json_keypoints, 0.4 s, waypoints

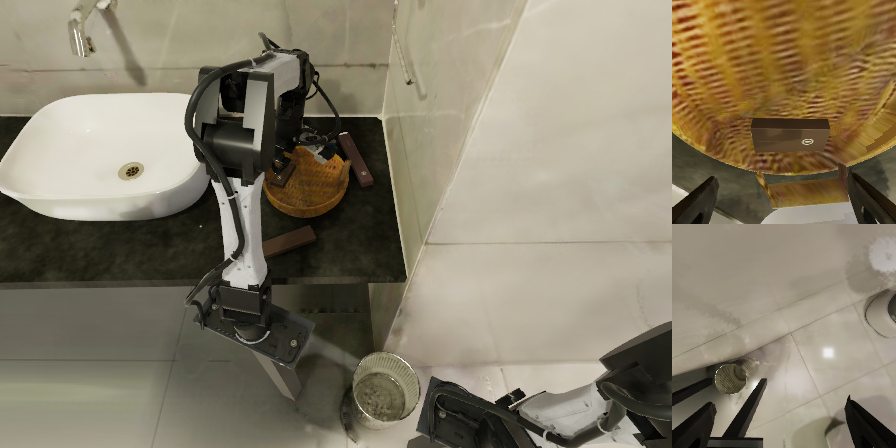R 276 -392 312, 48 1 -88, 0 -100 -1, 92. L 371 355 78, -2 19 -98, -100 -9 0, 91. Camera -146 -15 705, 51 24 -83, 41 -91 0
{"right": {"points": [218.6, -393.0, 417.1, 276.3, -336.1, 312.5, 276.5, -447.9, 311.5]}, "left": {"points": [372.8, 331.7, 195.6, 315.5, 349.7, 77.8, 426.1, 359.7, 77.9]}}

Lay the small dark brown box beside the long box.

{"right": {"points": [218.6, -393.0, 417.2, 276.3, -336.0, 312.5, 276.6, -447.8, 311.6]}, "left": {"points": [365.2, 331.5, 153.4, 305.0, 349.2, 36.8, 416.2, 360.4, 34.6]}}
